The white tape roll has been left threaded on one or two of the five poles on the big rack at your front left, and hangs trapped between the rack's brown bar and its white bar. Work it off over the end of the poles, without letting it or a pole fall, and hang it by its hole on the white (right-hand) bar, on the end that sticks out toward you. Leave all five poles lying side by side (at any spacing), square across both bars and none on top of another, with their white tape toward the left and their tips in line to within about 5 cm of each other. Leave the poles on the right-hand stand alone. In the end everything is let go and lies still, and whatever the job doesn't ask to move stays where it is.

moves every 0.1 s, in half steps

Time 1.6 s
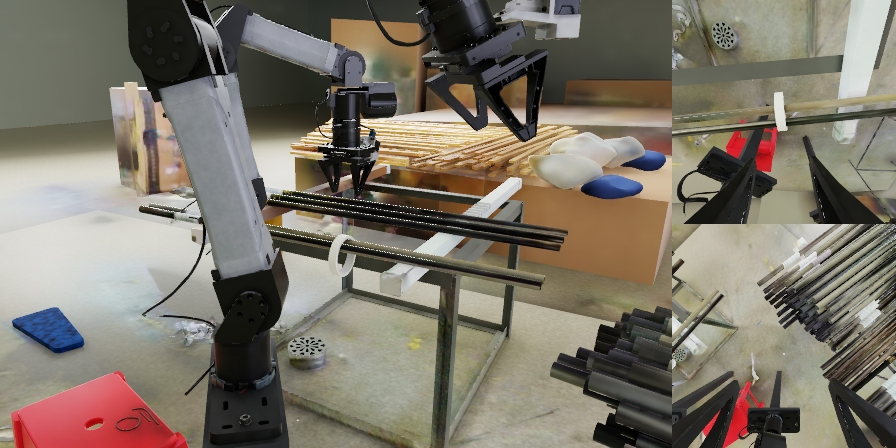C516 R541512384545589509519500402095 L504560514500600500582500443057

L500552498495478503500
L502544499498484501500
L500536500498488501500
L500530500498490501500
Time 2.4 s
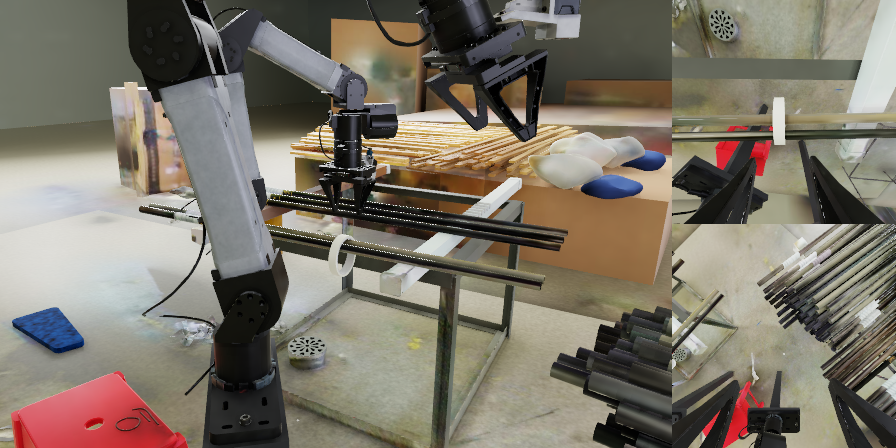C516 R541512384545589509519500402095 L505569514500600500586500449057

L495522497497496503500
L495518497497496503500
L495512497497496503500
L493508496497496503500
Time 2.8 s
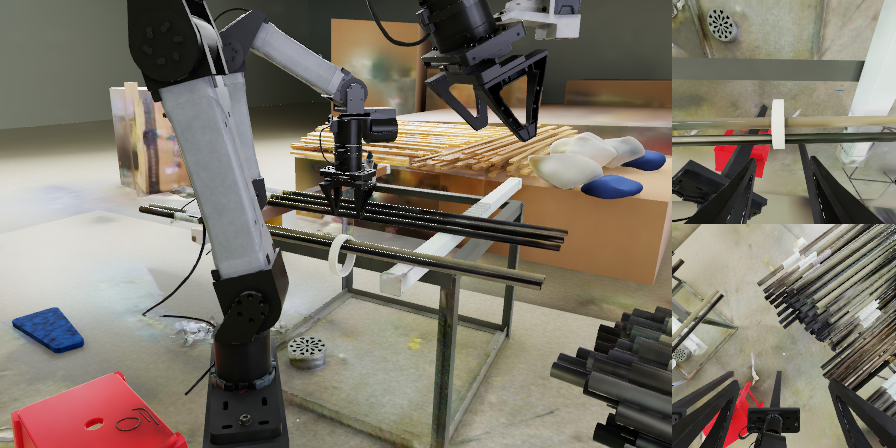C516 R541512384545589509519500402095 L505571515500600500586500449057

L493506496495496503500
L491506496495496503500
L491506496497496505500
L491504494497496503500
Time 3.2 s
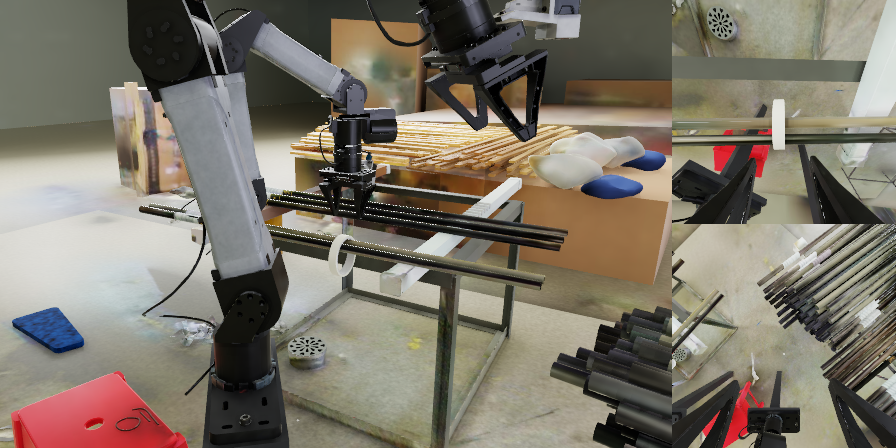C516 R541512384545589509519500402095 L505572515500600500587500450057

L493502496
L497500497
hold
hold
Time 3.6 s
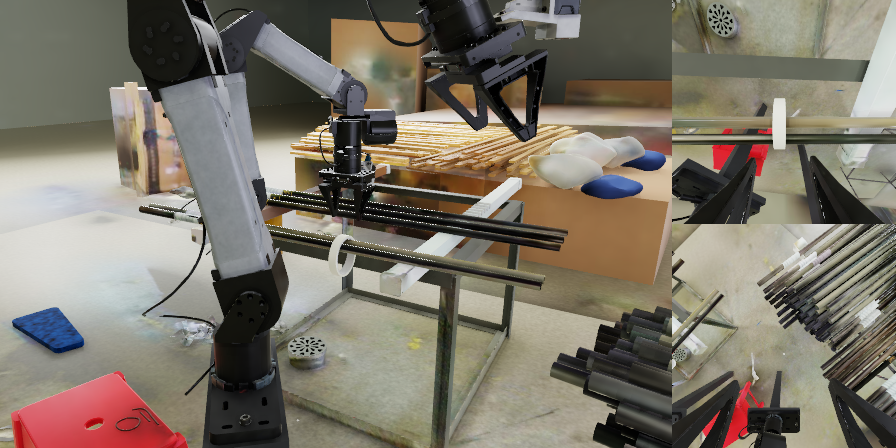C516 R541512384545589509519500402095 L505572514500600499587500451057

hold
L498506500
L496514499
L494532499500502500492
L498542501500502500492
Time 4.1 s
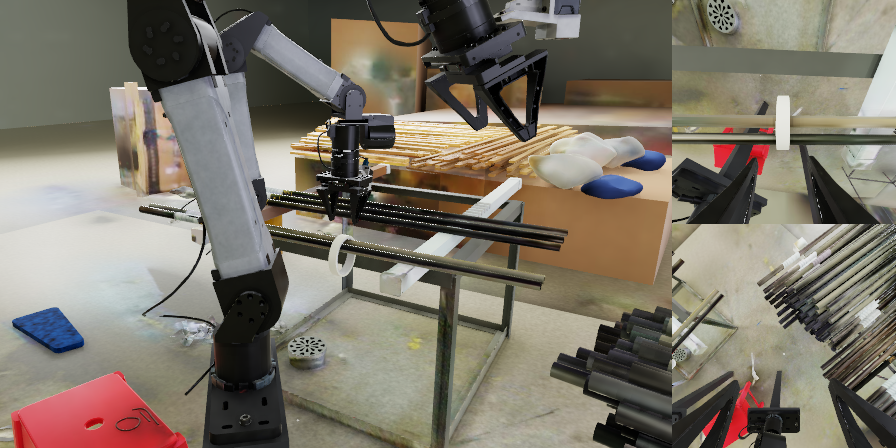C516 R541512384545589509519500402095 L503575514497600498587501451051

L501538502
L507534504501502496495
L509528506503502495495
L507526506
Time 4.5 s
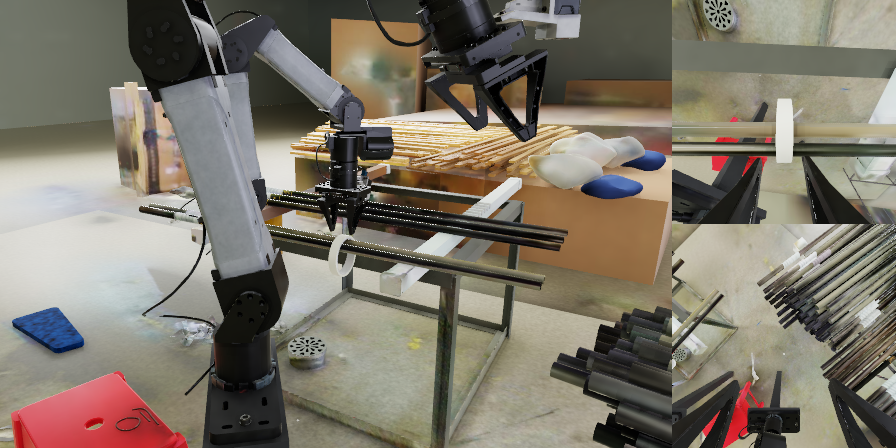C516 R541512384545589509519500402095 L502580513498600498587501451045

L505524505
L505522503
L507518504
L507518504
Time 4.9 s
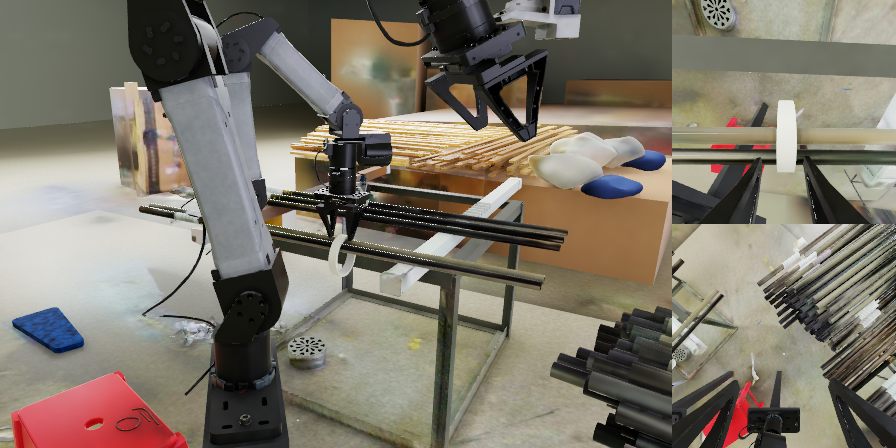C516 R541512384545589509519500402095 L502583513498600498587501451045

L505518503
L503516503
L503512503
L505506503
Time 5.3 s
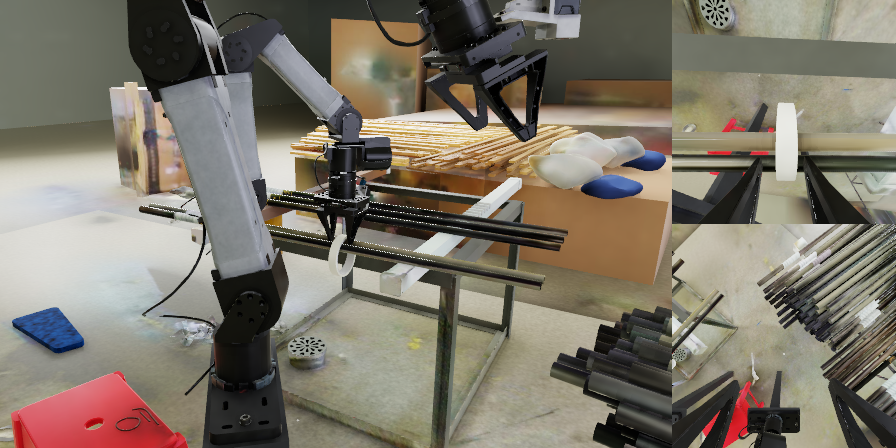C516 R541512384545589509519500402095 L502585513498600498587501451045

L505504503
L503504503
L501504502
hold
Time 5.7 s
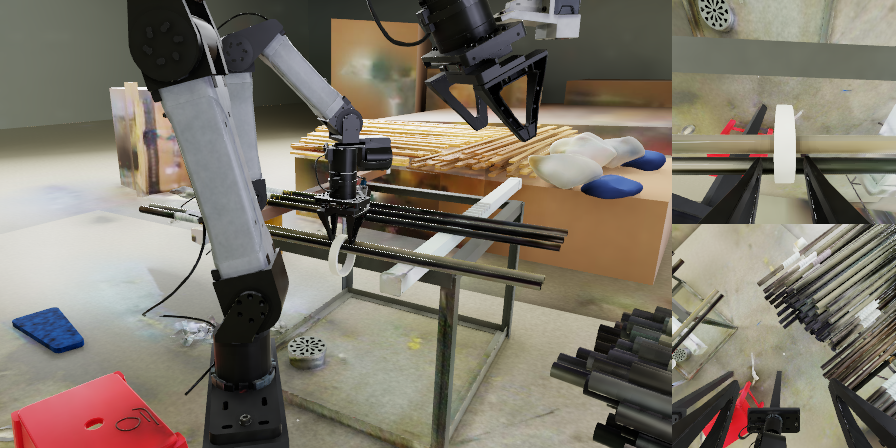C516 R541512384545589509519500402095 L502585513499600499587500451045

hold
hold
hold
L498500500500500500460
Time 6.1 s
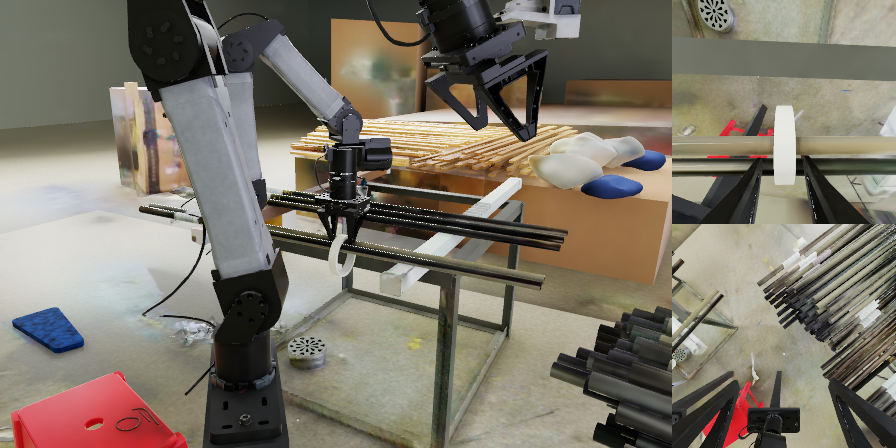C516 R541512384545589509519500402095 L502586514499600499587500451034

L498500500500500500460
L500500500500500500478
L500498500500500500483
L502498500500500500483
L502498500500500500483
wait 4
L503498503
L504498501
L504498501
hold
hold
hold
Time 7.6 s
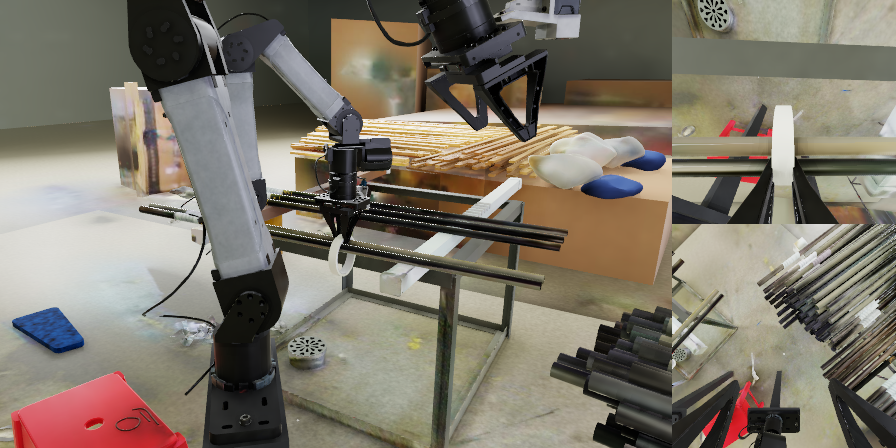C516 R541512384545589509519500402095 L502586514499600499587500451018

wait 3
L505494497
L510488494
L529478483
L542474472
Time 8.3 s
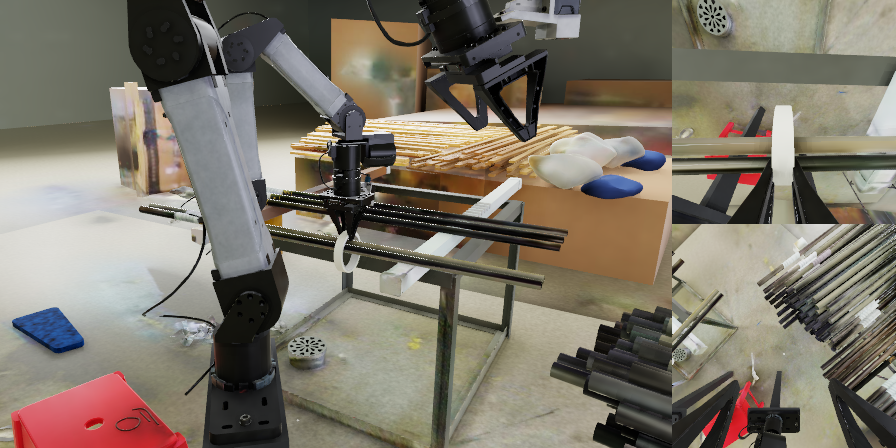C516 R541512384545589509519500402095 L507583513501600499586499450018

L554472458
L558476453499496506490
L543482459499492506490
L541482459498492508490
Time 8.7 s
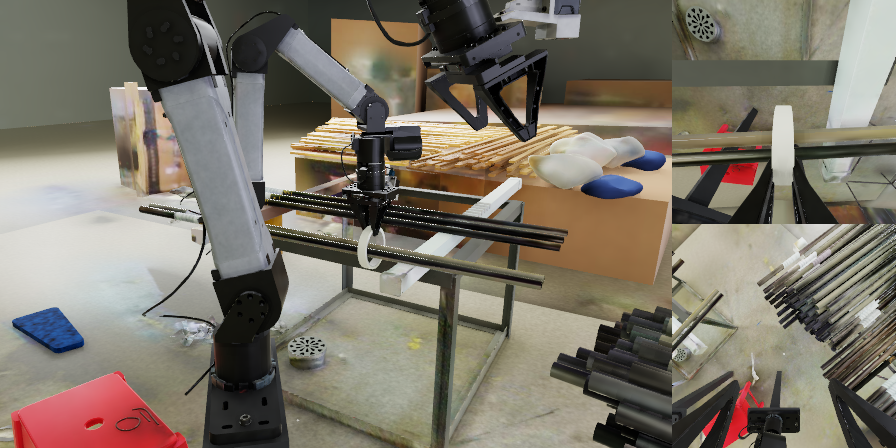C516 R541512384545589509519500402095 L518579507502600499585498448018

L541478459498492508490
L534482465498492508490
L526472470499492506490
L517462473498492508490
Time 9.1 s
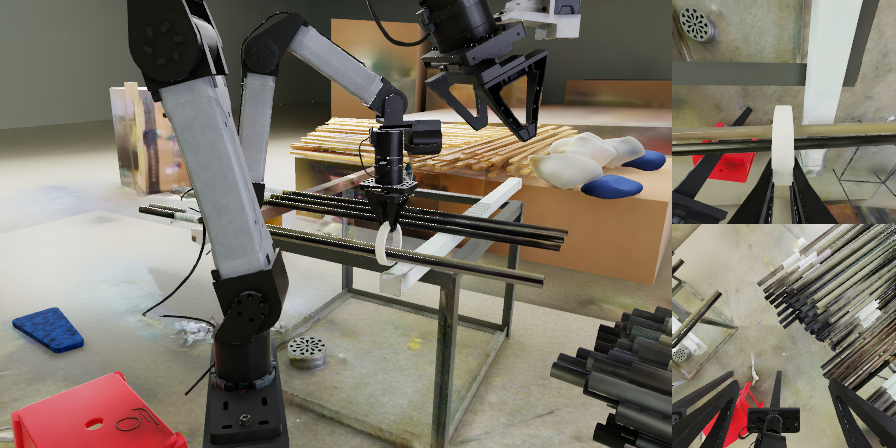C516 R541512384545589509519500402095 L527575503502600499586498449018

L512444476498494508490
L507432479498496508490
L504438478498496508490
L504448476499496510490
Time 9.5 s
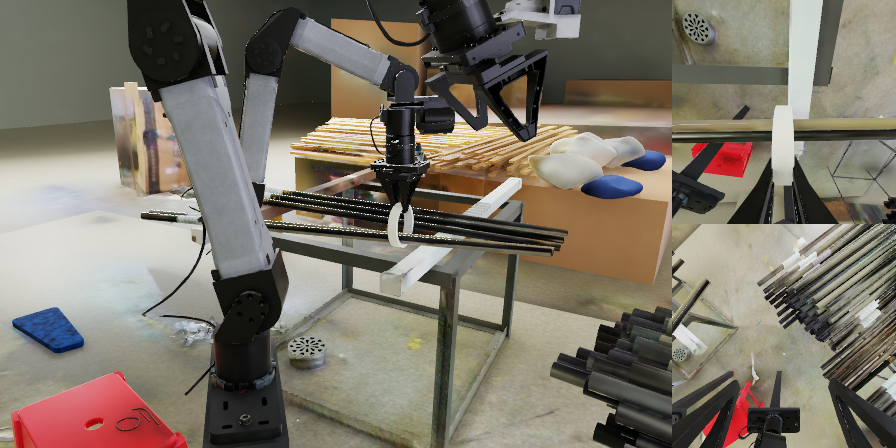C516 R541512384545589509519500402095 L532564501504600499587496450018

L519472468499498510490
L533490461499498510490
L544504458500496508490
L553508456500496508490
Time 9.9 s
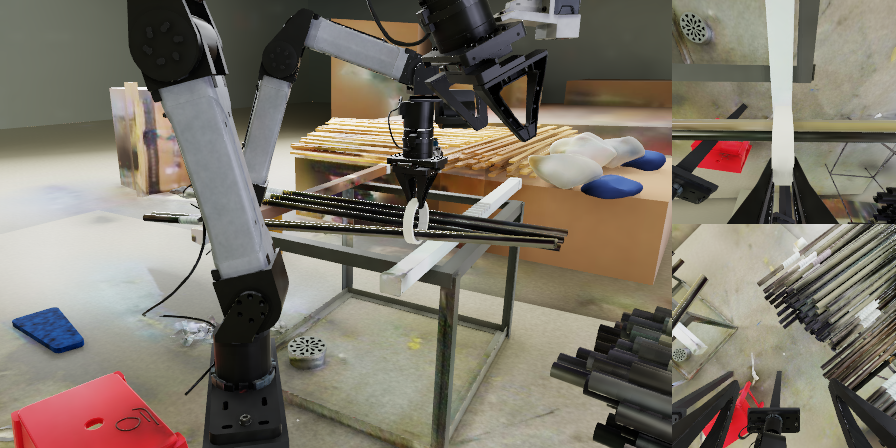C516 R541512384545589509519500402095 L540562496501600499586498449018

L550514459499496506490
L547520462499496504490
L528534472499496504490
L519546476499496504490
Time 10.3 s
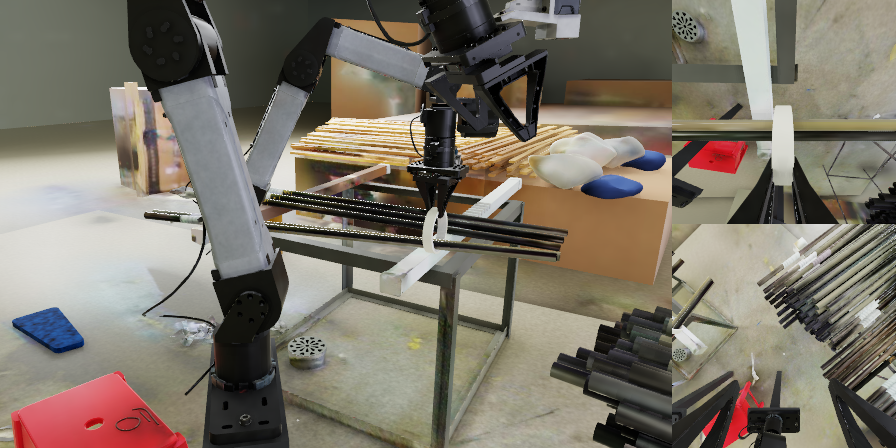C516 R541512384545589509519500402095 L547566491499600499586500449018

L518552480500496500490
L520558478499498496490
L527554474499500489490
L532546471497502487490
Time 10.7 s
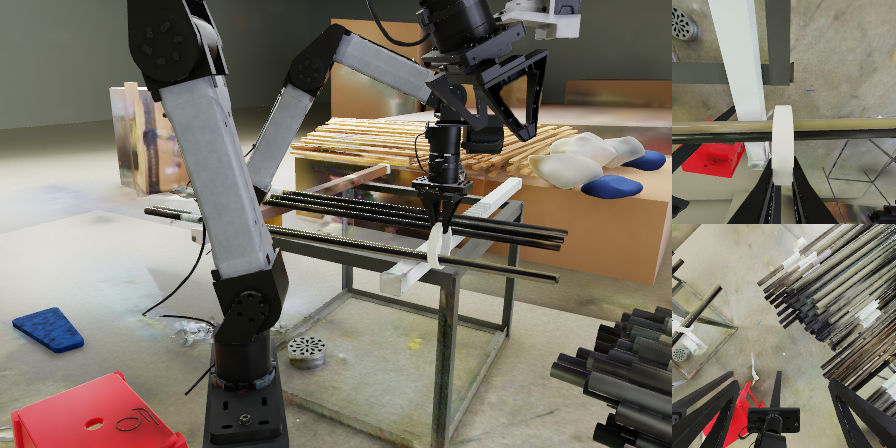C516 R541512384545589509519500402095 L550573489501600499586499449018

L534532472496502484490
L534524474496502484490
L525522475497500489490
L518520478498500491490
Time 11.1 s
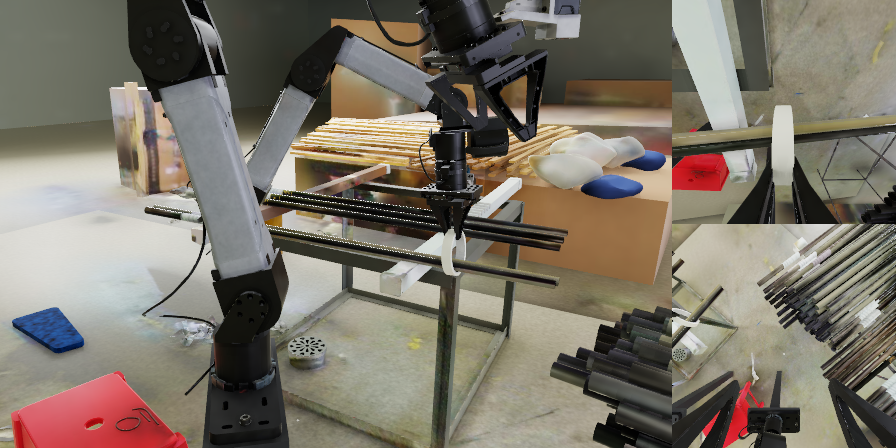C516 R541512384545589509519500402095 L556574487510599498585490448018

L514522479497500495490
L509522480497500495490
L504522483
L504520483499500498490
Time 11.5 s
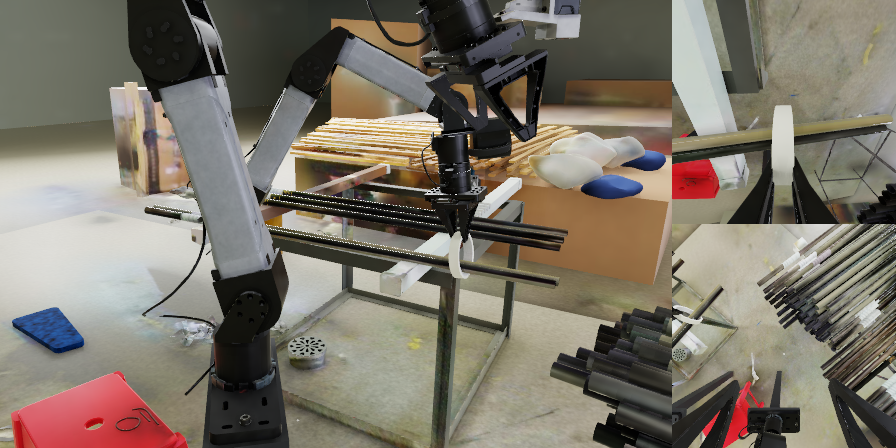C516 R541512384545589509519500402095 L559575485514599497584487447018

L505520481499502498490
L502520484
L497520487
L494520490
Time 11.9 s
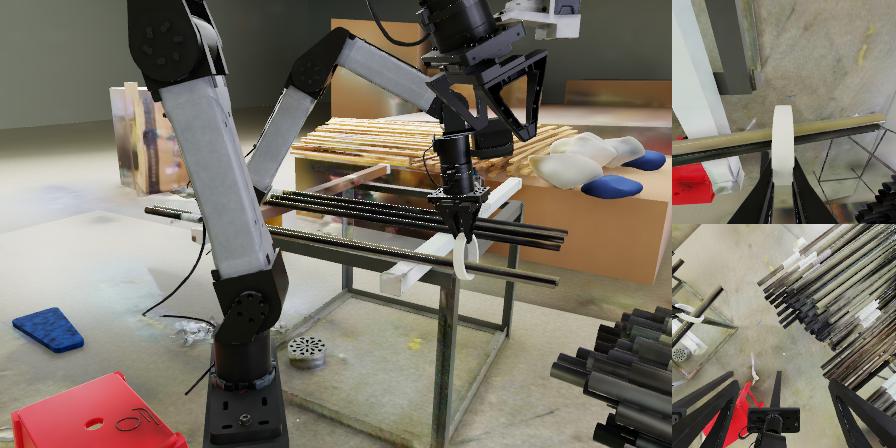C516 R541512384545589509519500402095 L560575484516599497583484447018

L492520490
L490518489
L490518491
L492516492
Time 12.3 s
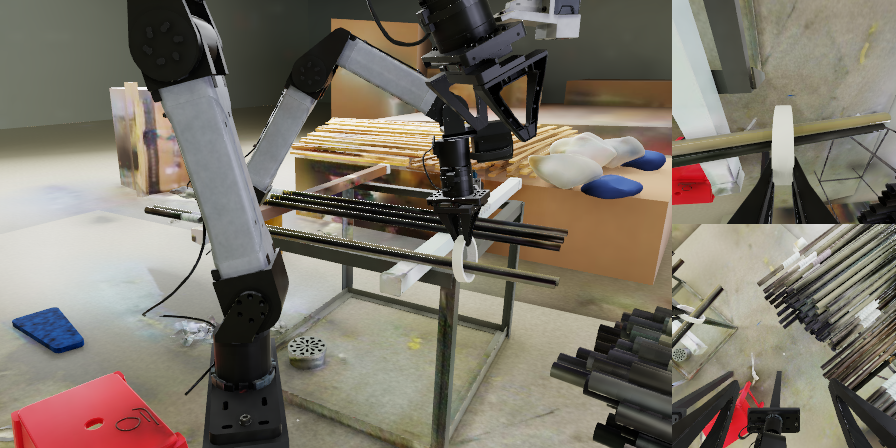C516 R541512384545589509519500402095 L560577483515599497583485446018

L495510495
L499504498
hold
hold
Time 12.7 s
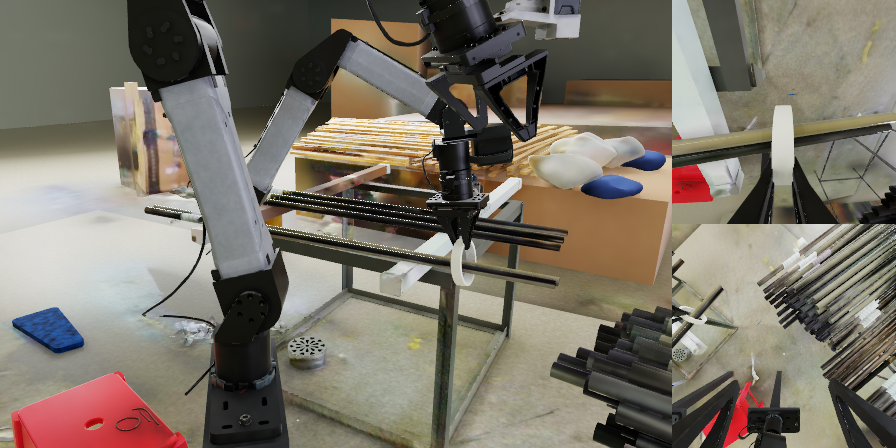C516 R541512384545589509519500402095 L559578483515599496583486447018

hold
L507498498499500498490
L512498493499500496490
L531500483499502489490
L548500475498504483490
L569500464498506477490
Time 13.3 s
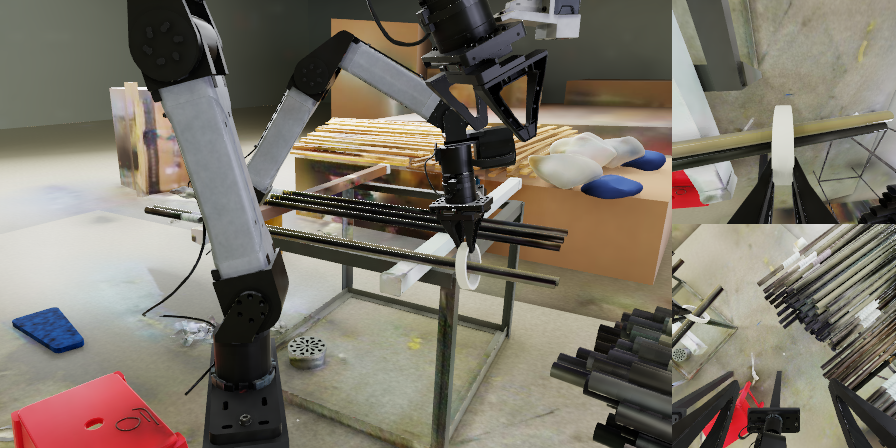C516 R541512384545589509519500402095 L562580480517598495582483446018

L587494460497506470490
L600486457496504466490
L602484458496504466490
L601484460496502466490
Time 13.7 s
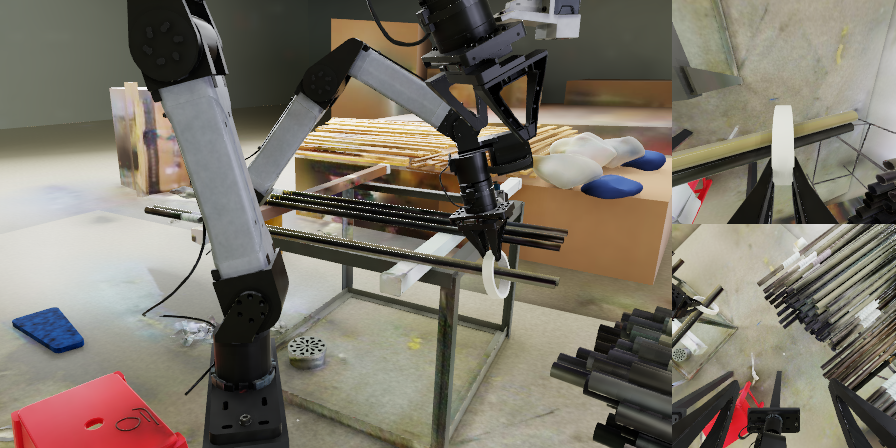C516 R541512384545589509519500402095 L573581473529595493578472444018

L601484460496502468490
L599484461497502470490
L599480461497500470490
L598480463497500470490
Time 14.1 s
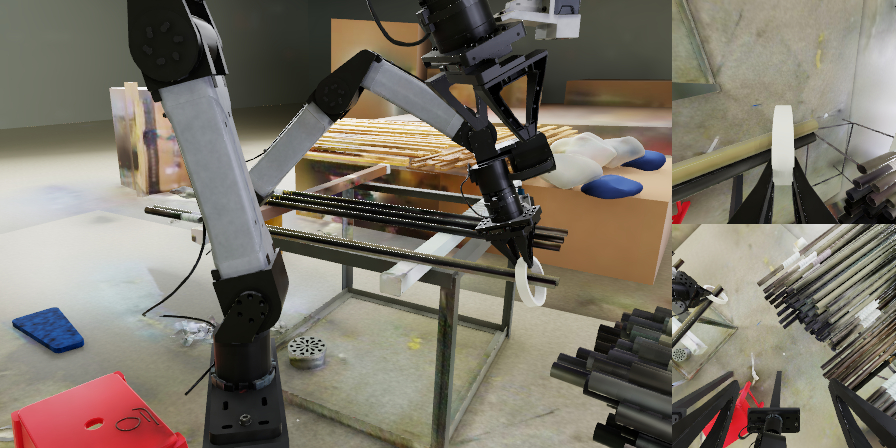C516 R541512384545589509519500402095 L586582466539591490573462443018

L596480463497500470490
L588480463501502471490
L580480461503504474490
L552478451509512480490
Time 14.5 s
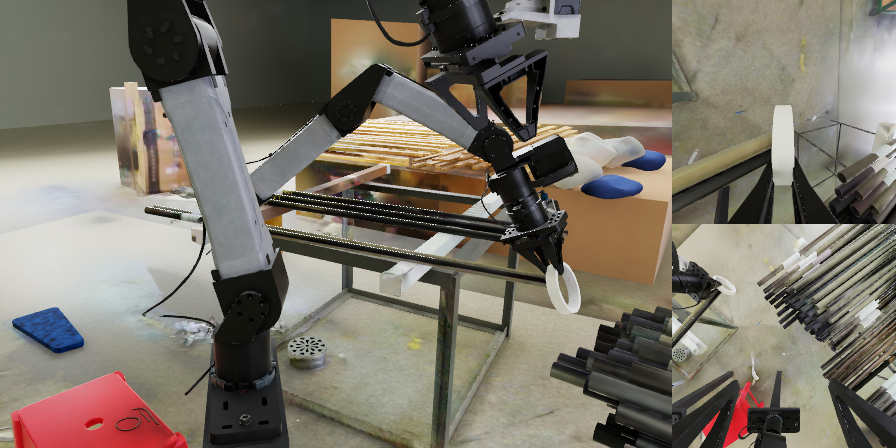C516 R541512384545589509519500402095 L596582459547587487568455442018

L531476442515520483490
L500476436521530489490
L480478433528538495490
L482484458525530498490
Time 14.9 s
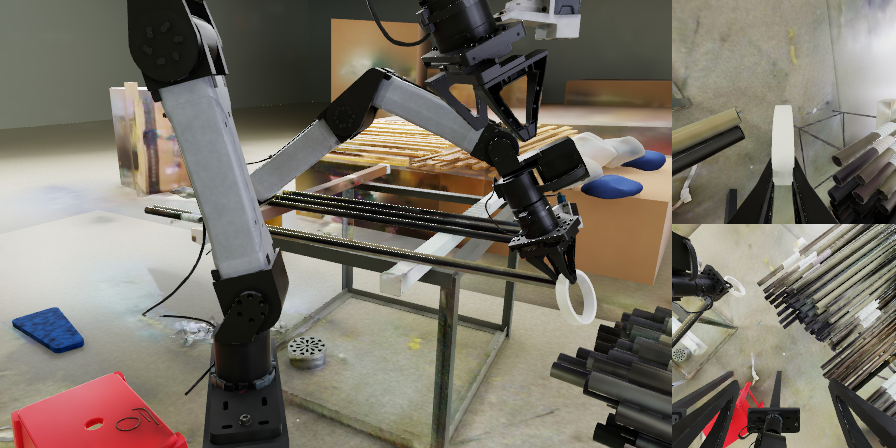C516 R541512384545589509519500402095 L595581447547587486557458430018

L473484475527532499490
L464486487527536501490
L446490501530542506490
L433484510529546507490
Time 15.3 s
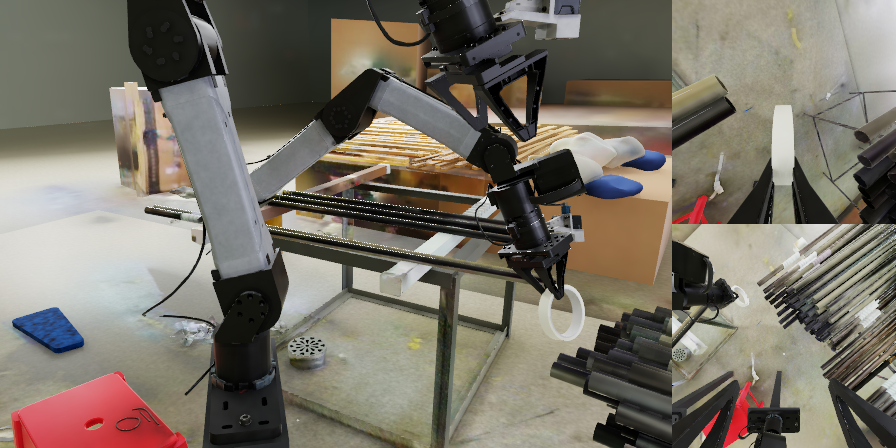C516 R541512384545589509519500402095 L586587444539592488546470417018

L431462511526550505490
L435446512520554501490
L437444511518554501490
L435454510518556503490
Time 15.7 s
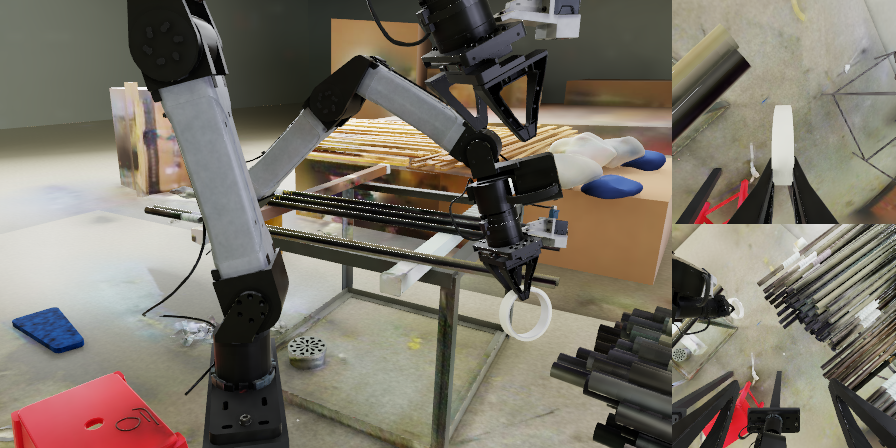C516 R541512384545589509519500402095 L574586446529595491527482405018

L430464507517556506490
L426470506516558508490
L423470509516558508490
L420468513516558508490
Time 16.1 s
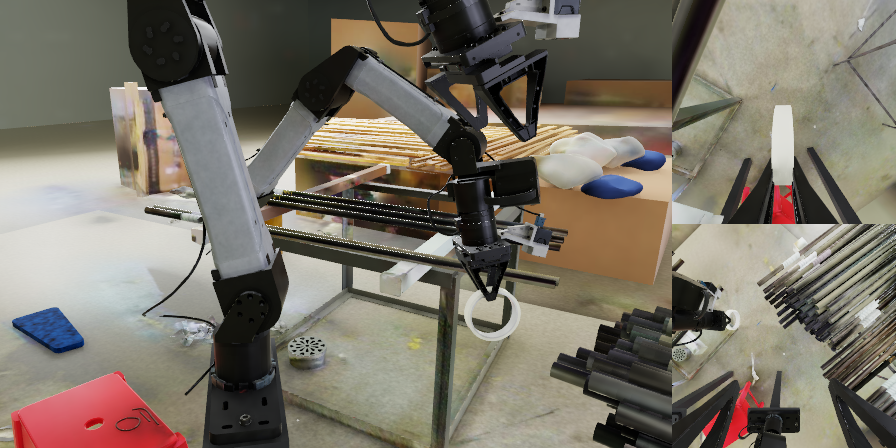C516 R541512384545589509519500402095 L561588448519598493503493400018

L417468516515554508490
L417468518512552509490
L436468517507542506490
L437470519505540505490
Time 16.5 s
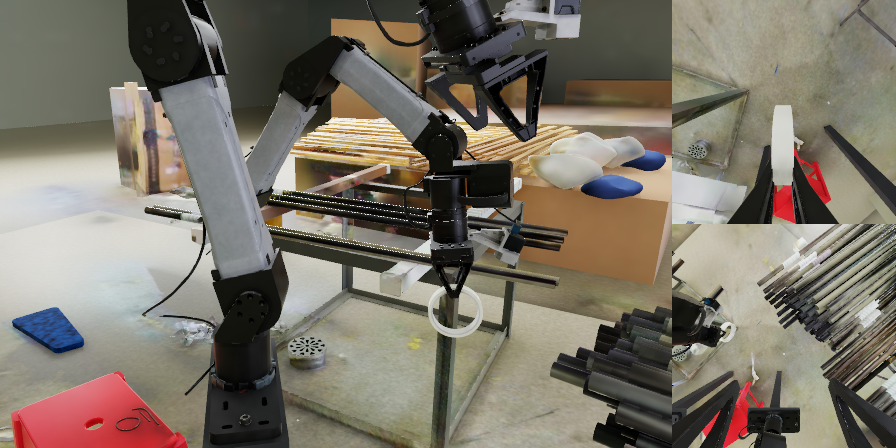C516 R541512384545589509519500402095 L547588451509600497482498402018

L434472522505540505490
L432474522505538505490
L430472523503536505490
L432474524501534504490
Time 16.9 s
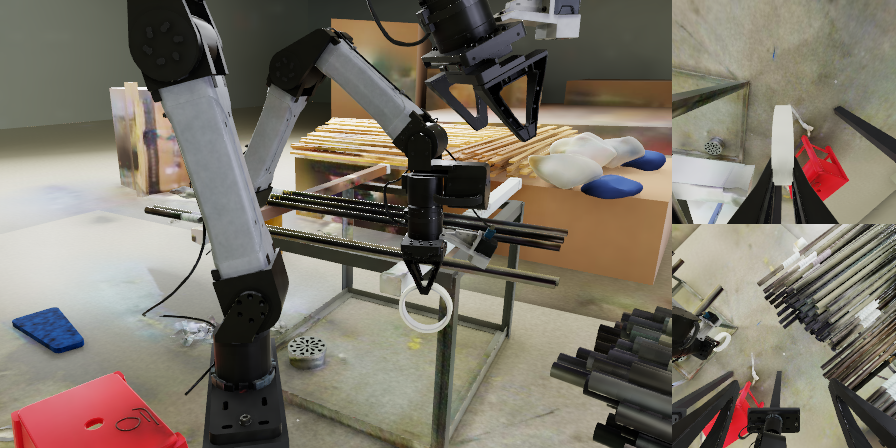C516 R541512384545589509519500402095 L535588456503600499467500406018

L433476526501530504490
L457476516500524500490
L465478514498518500490
L470480513499516498490
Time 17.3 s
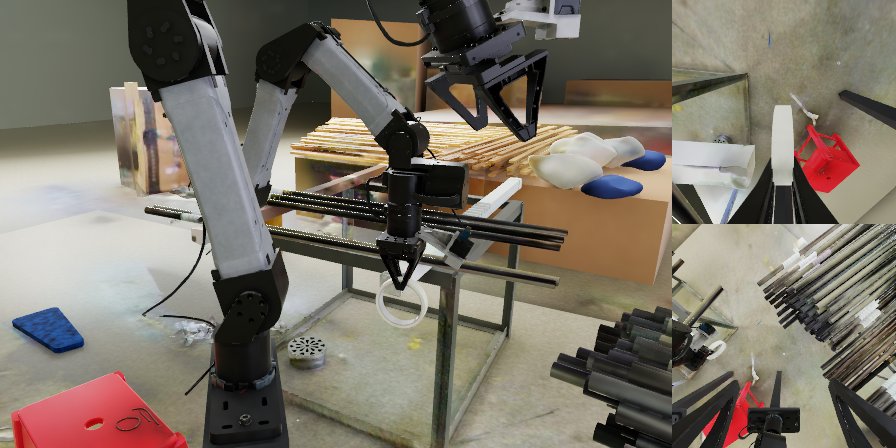C516 R541512384545589509519500402095 L526588459499600501458500409018

L469480515499514498490
L476478512497512495490
L485478509495510495490
L490480506495510495490
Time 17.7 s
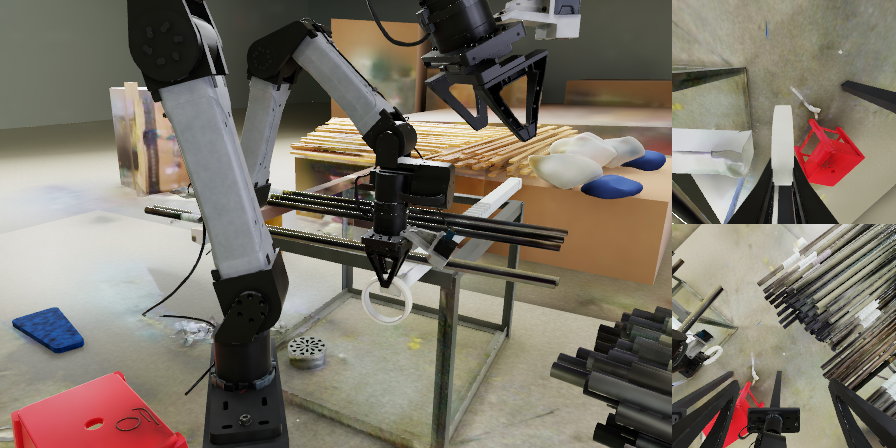C516 R541512384545589509519500402095 L521588462497600502455500411018

L497480503495508495490
L497480503495506495490
L497480505495506495490
L494480507497506495490
